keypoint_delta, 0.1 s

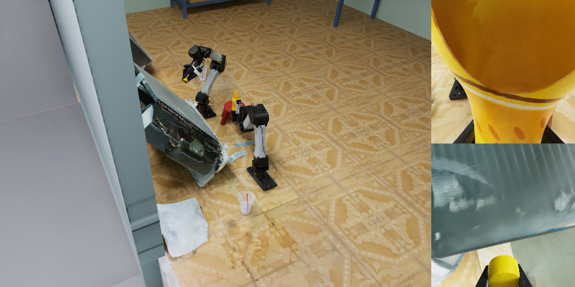R -194 1103 1951, -49 48 -73, -65 -75 -7, 28. L 137 1309 1910, -25 14 96, 97 -2 26, 56. Camera 1460, 0 64 77, 100 0 0

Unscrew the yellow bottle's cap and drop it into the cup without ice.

R481498519432465528468509546 L503502504534493509469495495
